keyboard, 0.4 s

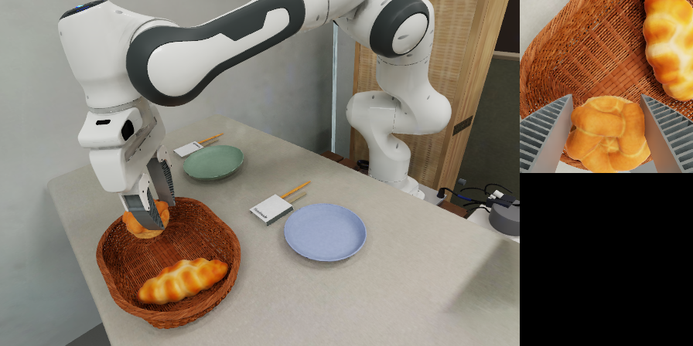R -245 396 479, 0 100 0, -6 0 -100, 69. Camera 514, -6 56 83, 99 11 0

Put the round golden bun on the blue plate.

> d54 r15 w2 x1
